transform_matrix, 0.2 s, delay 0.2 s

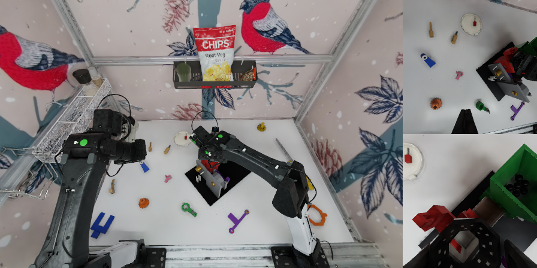R 385 7 141, 50 -6 -87, -15 -99 -1, 79. L 288 271 300, 49 -22 -84, 0 -97 25, 0. Camera -51 62 798, 65 0 -76, -1 -100 -1
right matrix: 0.856 -0.147 0.496 0.385 -0.135 -0.989 -0.061 0.007 0.499 -0.015 -0.866 0.141; gripper: 0.079
left matrix: 0.870 0.001 0.493 0.288 0.124 -0.968 -0.217 0.271 0.478 0.250 -0.842 0.300; gripper: 0.000

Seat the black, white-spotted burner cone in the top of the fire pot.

right matrix: 0.859 -0.147 0.490 0.384 -0.132 -0.989 -0.066 0.007 0.495 -0.008 -0.869 0.138; gripper: 0.078
left matrix: 0.870 0.001 0.493 0.288 0.124 -0.968 -0.216 0.271 0.478 0.250 -0.842 0.300
